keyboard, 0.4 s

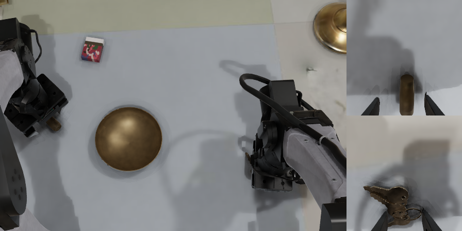R 174 833 197, -1 100 -1, -9 -1 -100, 41. L -251 824 301, 0 100 0, 69 0 73, 53. Camera 847, 0 94 35, 100 0 0

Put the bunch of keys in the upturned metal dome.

R> a6 r57 w1 q5 x11 L> d1 r1
